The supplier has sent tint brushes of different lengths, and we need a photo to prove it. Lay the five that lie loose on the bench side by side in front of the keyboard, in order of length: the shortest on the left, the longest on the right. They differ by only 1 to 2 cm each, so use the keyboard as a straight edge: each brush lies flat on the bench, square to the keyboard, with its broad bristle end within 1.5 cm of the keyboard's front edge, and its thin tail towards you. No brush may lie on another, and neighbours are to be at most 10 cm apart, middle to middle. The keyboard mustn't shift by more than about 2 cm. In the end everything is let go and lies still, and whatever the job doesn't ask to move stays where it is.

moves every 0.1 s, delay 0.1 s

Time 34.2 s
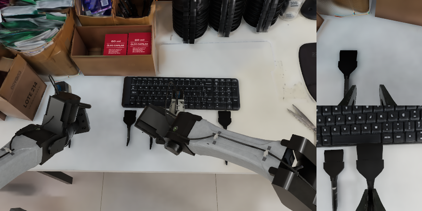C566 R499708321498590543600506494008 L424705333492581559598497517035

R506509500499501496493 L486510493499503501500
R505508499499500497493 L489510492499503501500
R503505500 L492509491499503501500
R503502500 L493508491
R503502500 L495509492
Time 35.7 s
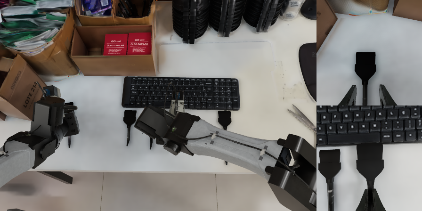C566 R499710321499590543600504493008 L415710332490580560598498518035

R502501499 L501501498
hold
hold
hold
hold
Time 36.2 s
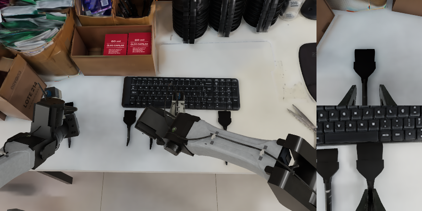C566 R500710321500590543600503493008 L416711332491580559599498517035

R500504500500500499493 L500503499499499500500
R501507499499500498493 L499506498498499501500
R502509499 L499509497497499501500
R501511499499499498493 L499512496496499501500
R501511499498499497493 L499514495495499501500
R502512498498499497493 L499514495495499501500
R500510499 L499513496496499501500
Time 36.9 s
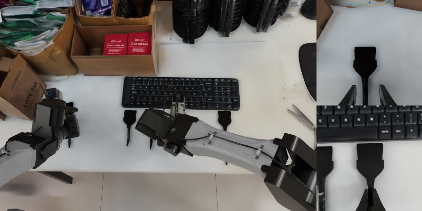C566 R501713321502591542600500494008 L415712331491582557599499517035

R498505500 L499510497496499501500
R499503500 L499508498
R499503500 L500505499
R499503500 L500505499
R499503500 L500504499
R499503500 L500504499
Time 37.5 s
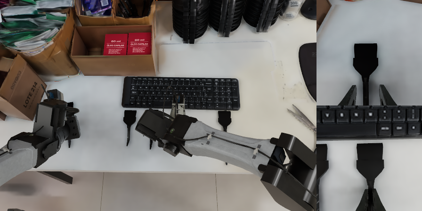C566 R501715320503591541600499494008 L415714330490583555599500517035

R499503499 L500503500
R499503499
R499503500
R499503500 L500499502
R499503500 L500499502
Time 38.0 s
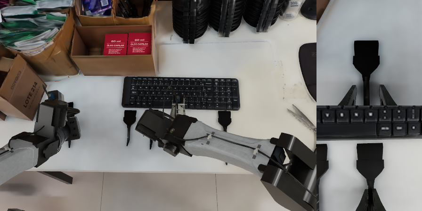C566 R501715320503591541600499494008 L415716330490584554599501517035

R499502499 L500499502
R499503500 L500499502
R499502500 L500499502
R499502500
R499502500
R499502500
R496503500499500501493
R493503500499500503493
R490503500499500505493
R490504500499500505493
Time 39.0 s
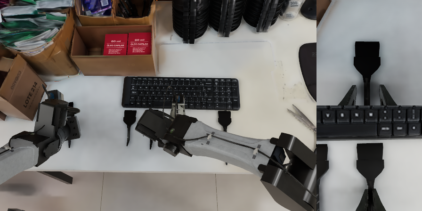C566 R500715321503591542600500494008 L415716330489584554598501518035

R494504498498501503493
R497504496497501501493
R497504496497500501493
R497503497497500502493
R497504497497501501493
R497503497497501501493
R497503497
R497504497
